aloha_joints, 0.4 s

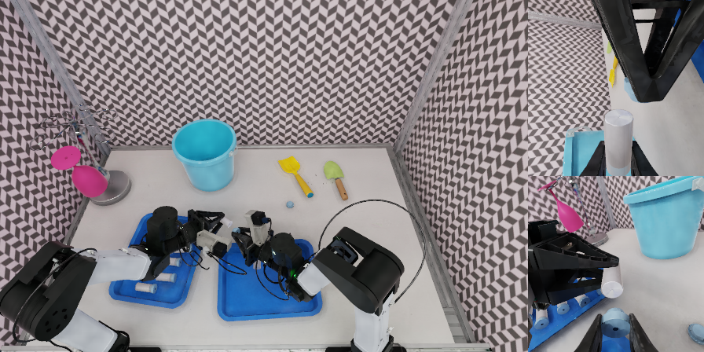R joints 45 106 29 69 -6 14, 304 21 111, 62 77 -15, 72 -64 -26, 24. L joints -25 89 30 40 22 90, 344 74 122, 63 -71 -32, -32 14 -94, 22. Camera -124 -63 881, 64 1 -77, 0 -100 -1
[-0.437, 1.561, 0.515, 0.704, 0.376, 1.571, 0.24, 0.779, 1.850, 0.503, 1.203, -0.101, 0.246, 0.26]

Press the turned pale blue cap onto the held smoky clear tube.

[-0.437, 1.561, 0.515, 0.704, 0.376, 1.571, 0.19, 0.778, 1.841, 0.501, 1.247, -0.097, 0.247, 0.21]
